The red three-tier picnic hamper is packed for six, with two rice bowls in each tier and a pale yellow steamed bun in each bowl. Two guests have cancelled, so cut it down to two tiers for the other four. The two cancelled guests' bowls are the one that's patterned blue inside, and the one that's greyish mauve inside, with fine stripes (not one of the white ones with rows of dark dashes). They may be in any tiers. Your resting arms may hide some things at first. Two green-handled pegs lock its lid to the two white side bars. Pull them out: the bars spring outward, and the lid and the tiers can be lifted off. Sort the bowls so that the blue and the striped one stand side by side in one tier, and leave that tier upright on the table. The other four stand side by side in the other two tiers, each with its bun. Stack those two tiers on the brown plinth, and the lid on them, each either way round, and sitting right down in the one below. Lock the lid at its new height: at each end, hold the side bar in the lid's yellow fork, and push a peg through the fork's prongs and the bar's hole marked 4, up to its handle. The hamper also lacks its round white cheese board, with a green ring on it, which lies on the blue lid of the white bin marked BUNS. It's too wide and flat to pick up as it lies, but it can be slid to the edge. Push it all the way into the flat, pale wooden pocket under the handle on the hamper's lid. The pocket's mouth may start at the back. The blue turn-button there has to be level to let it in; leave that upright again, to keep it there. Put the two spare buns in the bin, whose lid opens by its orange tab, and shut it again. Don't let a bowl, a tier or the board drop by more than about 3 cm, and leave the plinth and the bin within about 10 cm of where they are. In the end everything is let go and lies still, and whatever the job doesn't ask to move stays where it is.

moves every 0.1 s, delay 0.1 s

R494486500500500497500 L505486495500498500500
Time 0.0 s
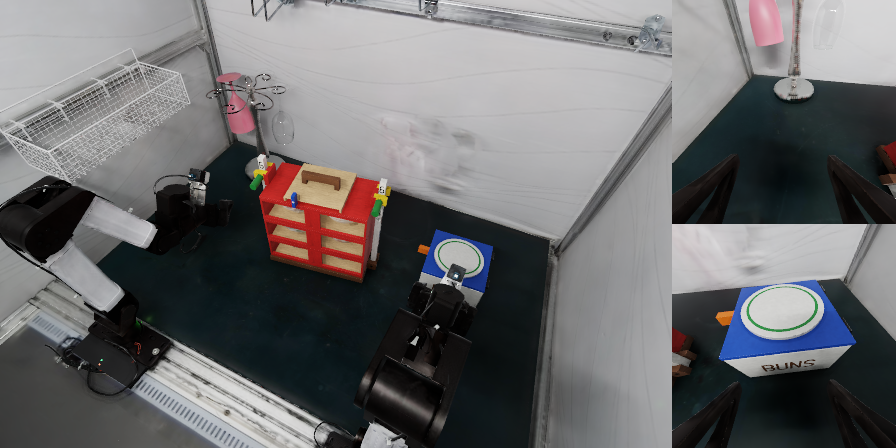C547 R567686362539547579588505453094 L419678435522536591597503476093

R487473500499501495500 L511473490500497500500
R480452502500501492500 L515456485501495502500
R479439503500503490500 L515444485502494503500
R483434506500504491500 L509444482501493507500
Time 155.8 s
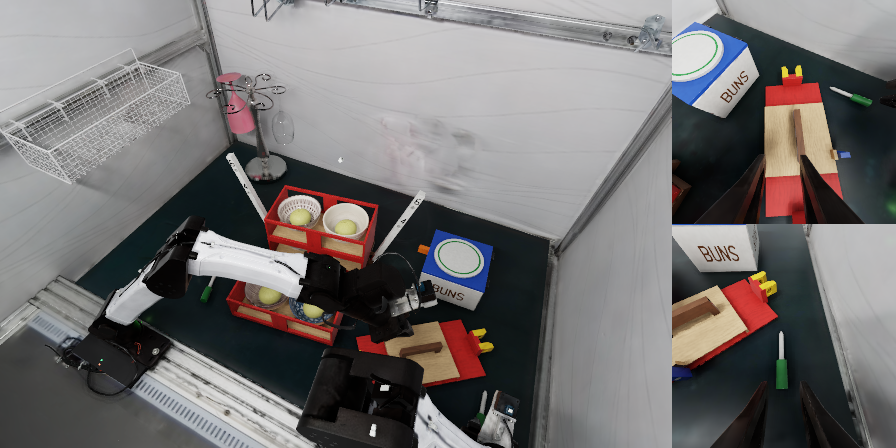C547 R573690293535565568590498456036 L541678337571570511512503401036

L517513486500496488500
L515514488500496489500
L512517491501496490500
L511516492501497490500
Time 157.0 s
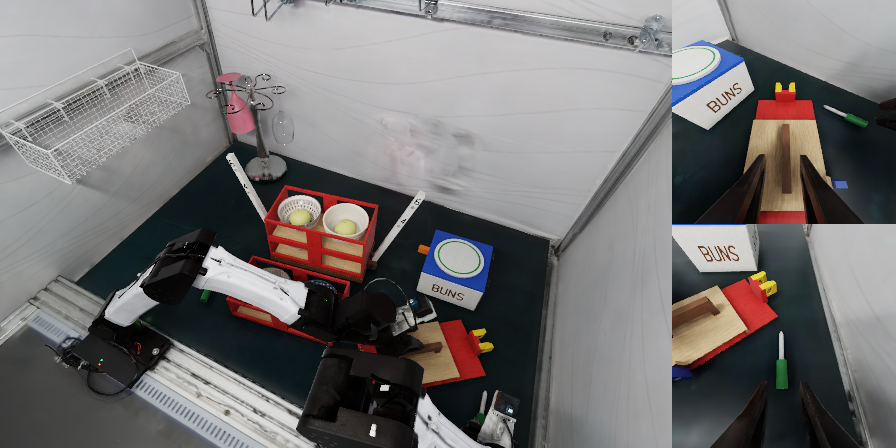C547 R573690293535565568590498456036 L546681332583554514517499401036

L503514495
L502513495
L501507497
hold
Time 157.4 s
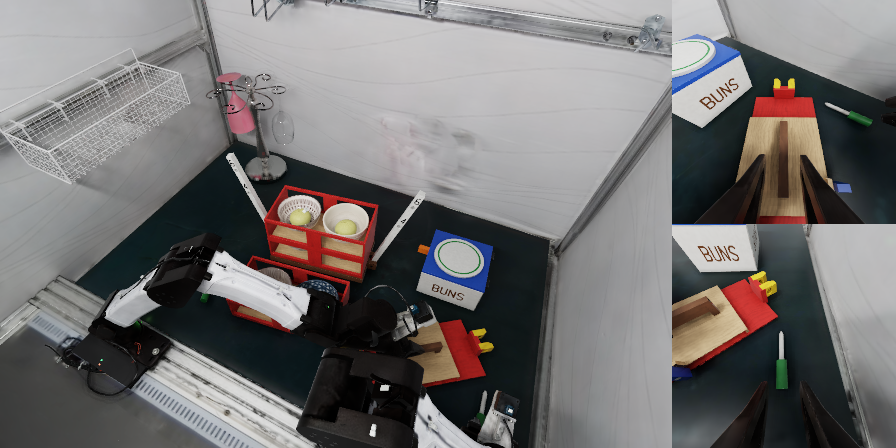C547 R573690293535565568590498456036 L547686331582555515517500402036

L502496501
L501496501
L501497501
L500497501
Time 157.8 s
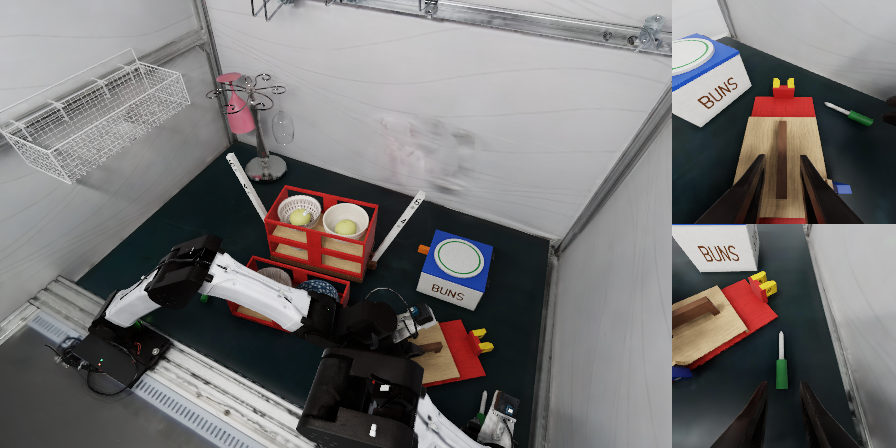C547 R573690293535565568590498456036 L547685331583554515518500402036

L500498500
L500498500
L500498501
L500498500
L500498500
L500498500
L500498500
L500498500
L500498500
hold
L500498500
L500498500
L503503504
L506508507
L508513506
L511518504500500499500
L511523504
L511526505
L510522505
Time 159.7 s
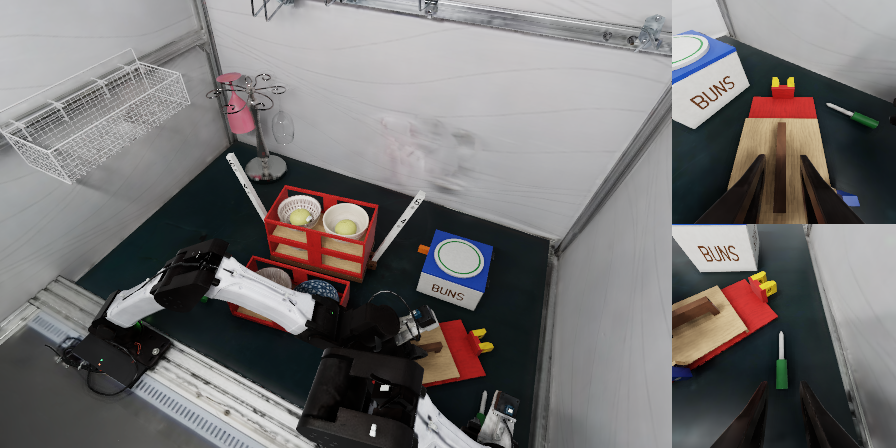C547 R573690293535565568590498456036 L549690331583554515518500402036

L510517505
L508510504
L506506503
L505505503
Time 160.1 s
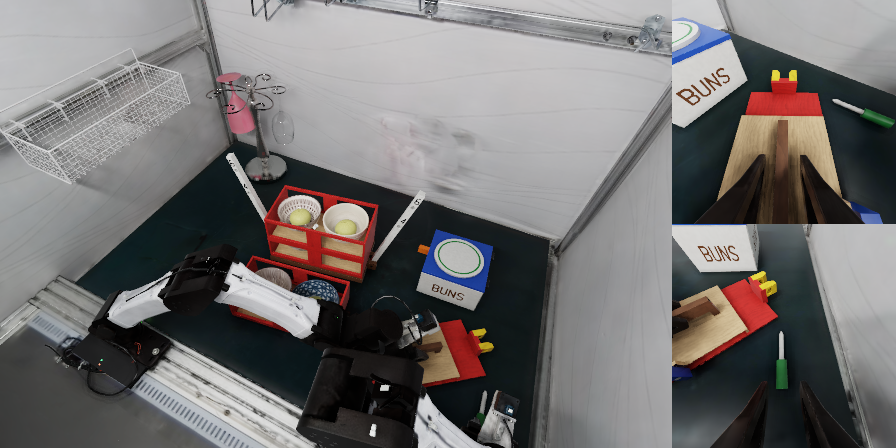C547 R573690293535565568590498456036 L551693331583553516519500402036

L504505503
L504506503500501499464
L503507503500501499464
L502507502500501500485
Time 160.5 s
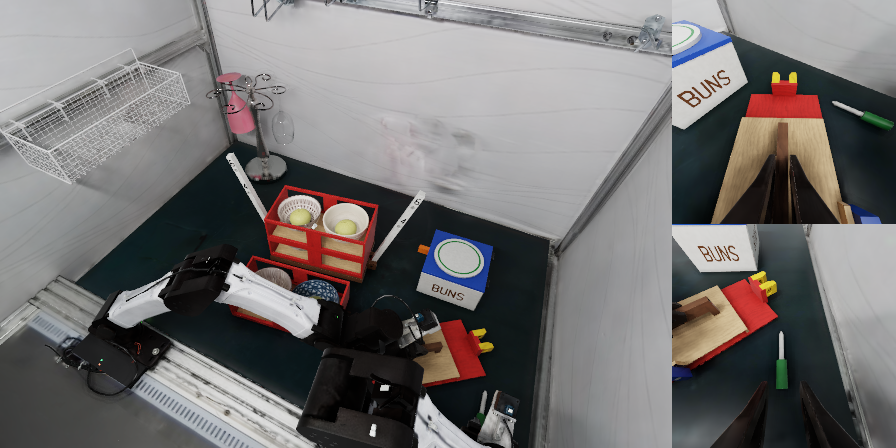C547 R573690293535565568590498456036 L551692332584552516519500402011

L502507501500501500490
L502506501500501500489
L500506501499500500489
L499497501
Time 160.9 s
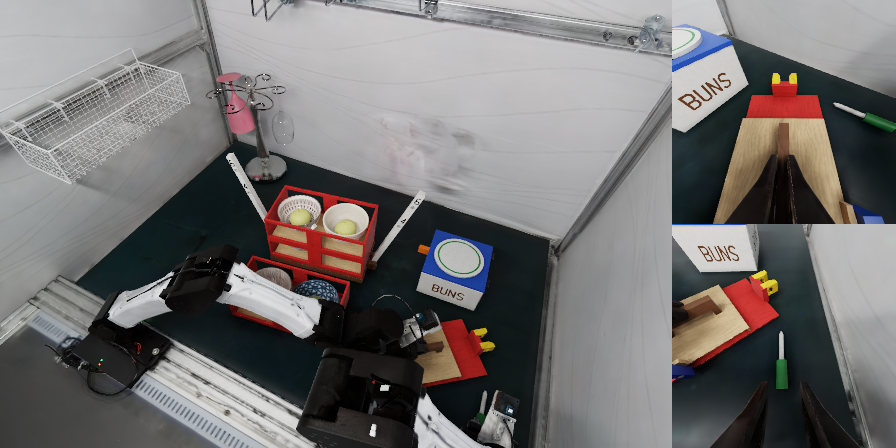C547 R573690293535565568590498456036 L552692332584552516518501402012

L499487501
L499478501
L499470501
L498468500
L498466500
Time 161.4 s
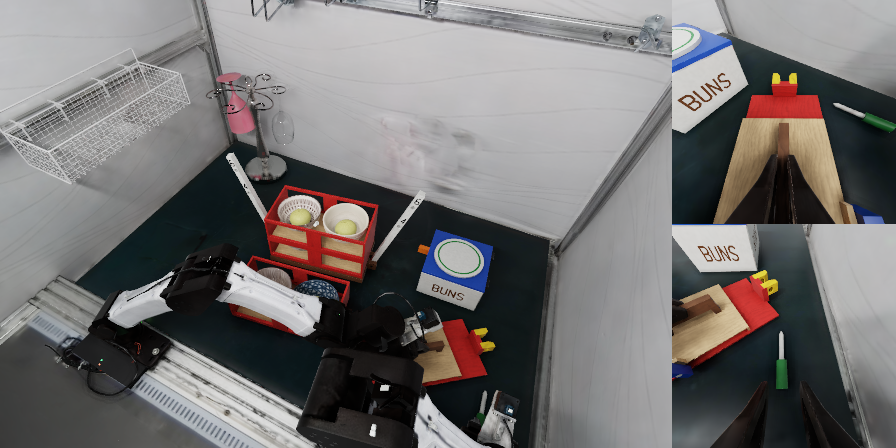C547 R573690293535565568590498456036 L552692332583554515518500402012

L498467499
L498467499
L498468499
L498468499
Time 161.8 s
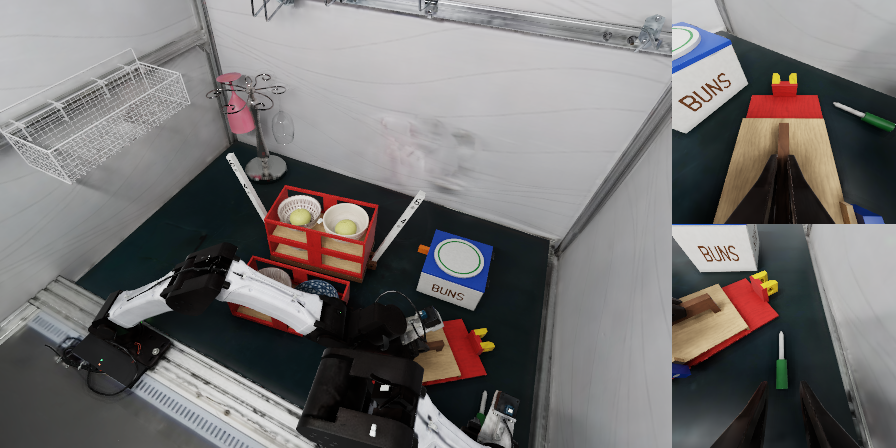C547 R573690293535565568590498456036 L552691332583554515518501402012

L498468499
L498469499
L500471499500500497490
L503473498500500495490
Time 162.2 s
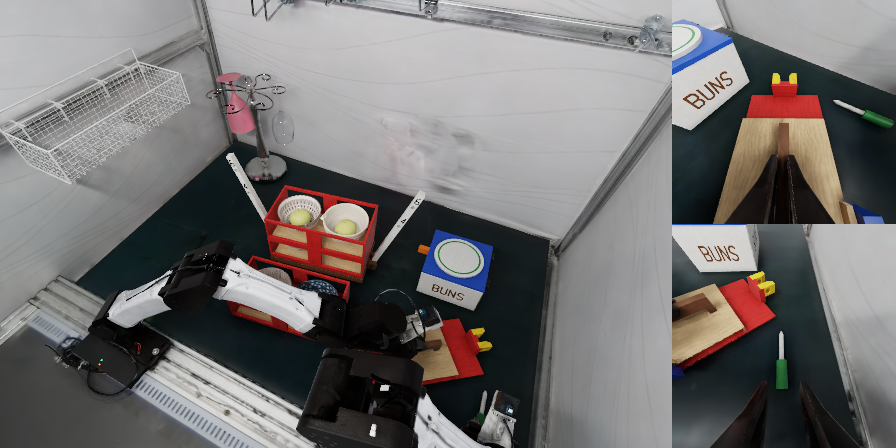C547 R573690293535565568590498456036 L550690333581557515518501402012

L505477498500500494490
L506482498500500494490
L505488498500500495490
L505492499500500496490
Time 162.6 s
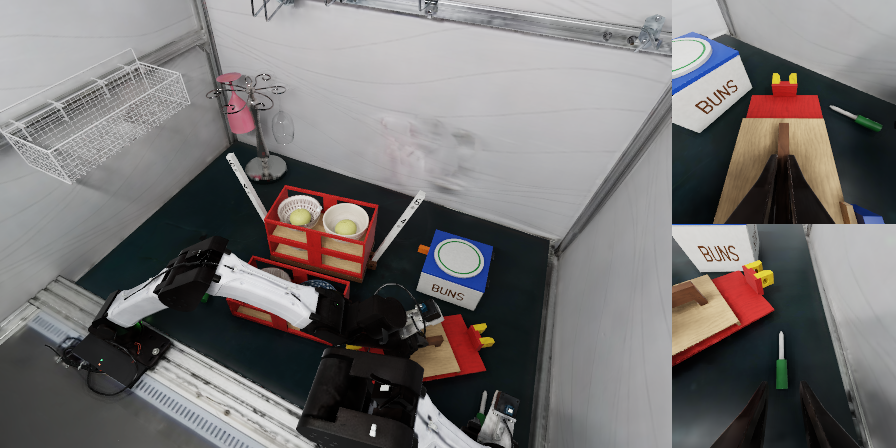C547 R573690293535565568590498456036 L551685333582555515518500402012

L504495500
L503496500
L502498500
hold
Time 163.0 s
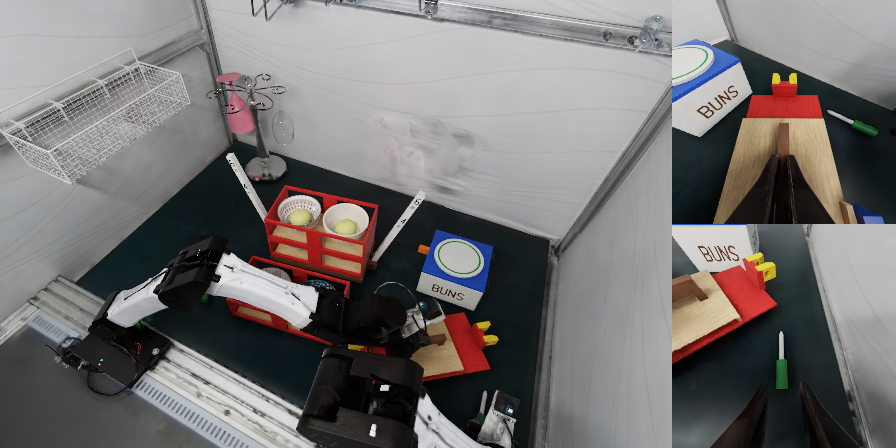C547 R573690293535565568590498456036 L552684333584553515518500402012

hold
hold
L499502501
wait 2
L499502500
hold
L499502500
L499502501
L497487500
L495471499500502501490
L488452504501504501490
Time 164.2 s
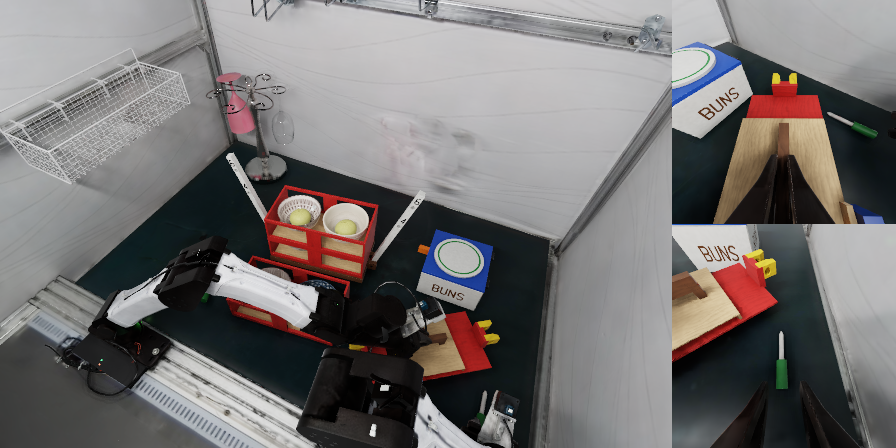C547 R573690293535565568590498456036 L551683333583553515518500402012

L483435510501506500490
L474433519501509500490
L466442531501511501490
L462469535501512504490
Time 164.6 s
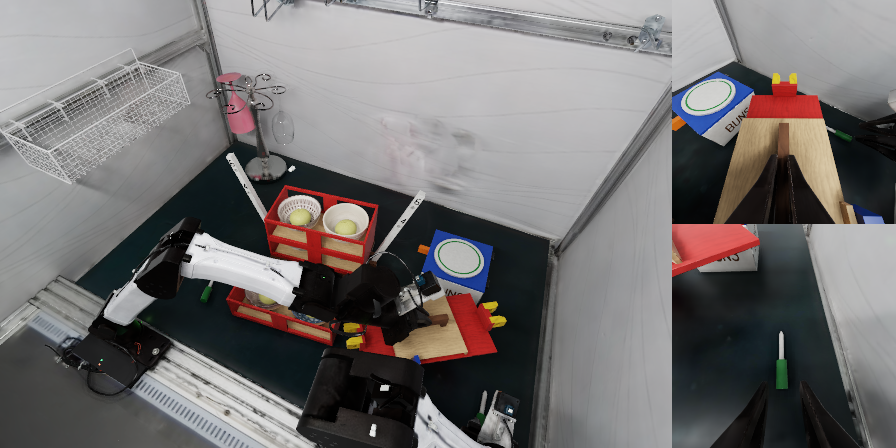C547 R573690293535565568590498456036 L545653339588546511513499401012

L462495531501513508490
L465511522501514510490
L475522505501513510490
L473517502500515509490
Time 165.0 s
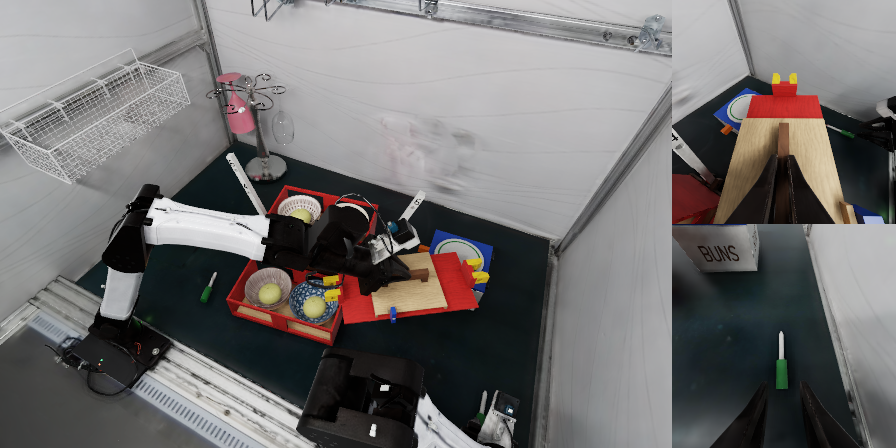C547 R573690293535565568590498456036 L535649351587548507507502400012

L470507504500515507490
L463499509499517505490
L472498509499512504490
L472498510500513503490
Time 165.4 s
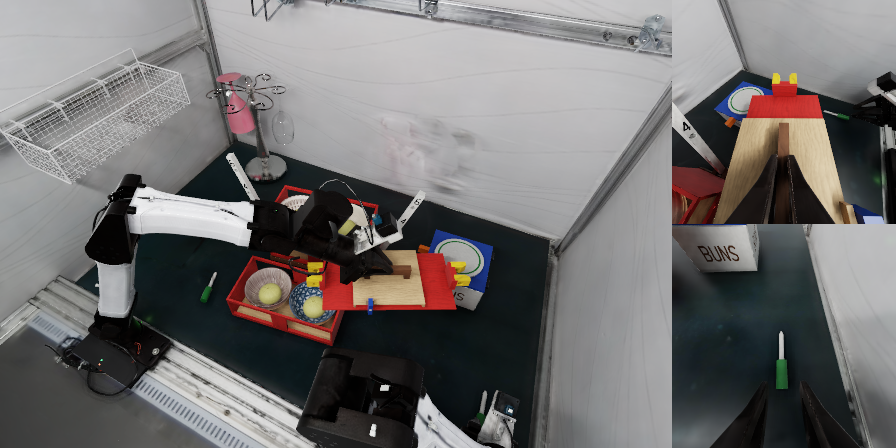C547 R573690293535565568590498456036 L527645356587550500499502400012

L470503507500515504490
L463508508499517506490
L471511503498514507490
L471507507498514506490
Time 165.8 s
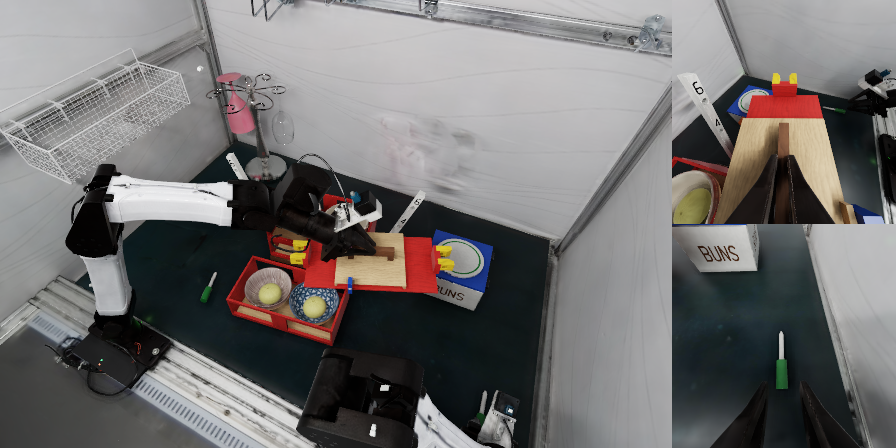C547 R573690293535565568590498456036 L518640363587549494491504400012

L469507507498515506490
L463506510497517506490
L470509505497514505490
L471508507497514505490
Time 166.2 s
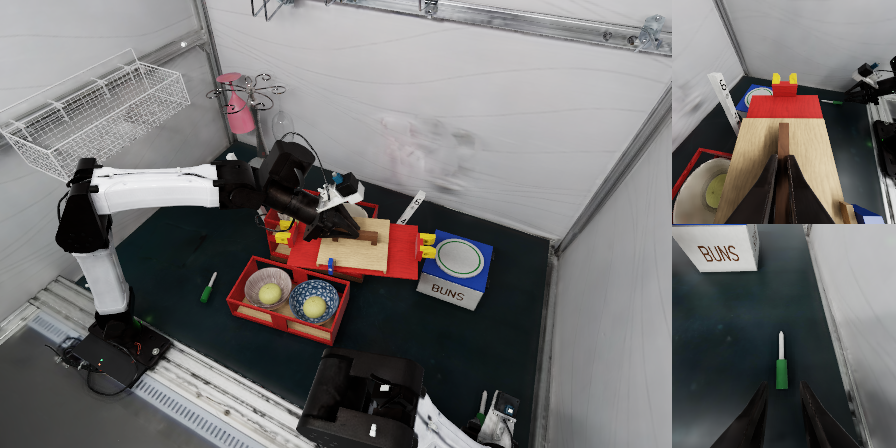C547 R573690293535565568590498456036 L510635371587549490485506401012

L472510507496515506490
L469509511496516507490
L476507507496513505490
L479500511496511503490
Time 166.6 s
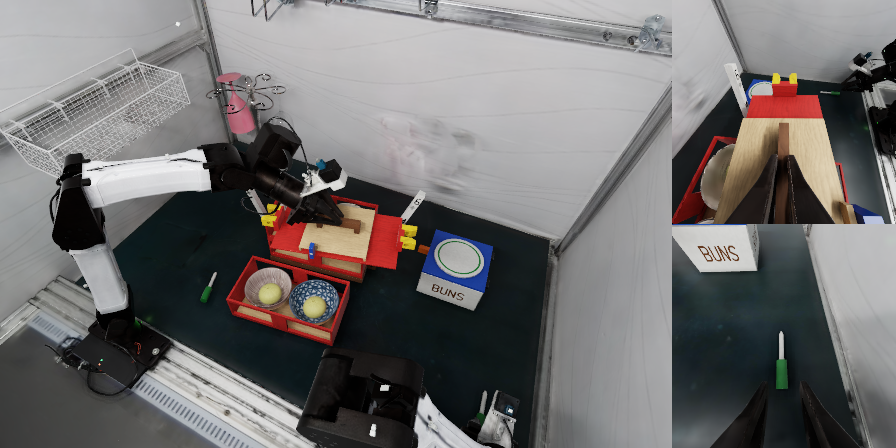C547 R573690293535565568590498456036 L503635378584552485479506402012

L481500513495512503490
L479499519495512503490
L486505513494511503490
L490518517492510505490
